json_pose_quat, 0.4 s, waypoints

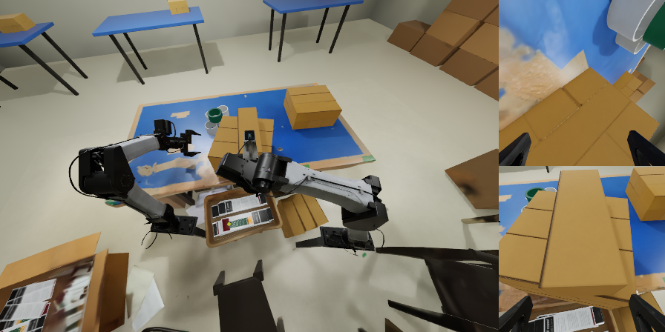R 228 39 284, 85 12 -51, 13 -99 -2, 94. L 411 349 124, 53 -57 -63, 75 -3 66, 94. Camera -84 3 717, 52 7 -85, 8 -100 -3
{"right": {"position": [0.228, 0.039, 0.284], "rotation": [0.040, -0.868, -0.052, -0.493], "gripper": 0.094}, "left": {"position": [0.411, 0.349, 0.124], "rotation": [0.429, 0.717, 0.547, 0.042], "gripper": 0.094}}

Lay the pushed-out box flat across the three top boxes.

{"right": {"position": [0.220, 0.024, 0.309], "rotation": [0.017, -0.860, -0.040, -0.509], "gripper": 0.095}, "left": {"rotation": [0.430, 0.717, 0.547, 0.041], "gripper": 0.095}}
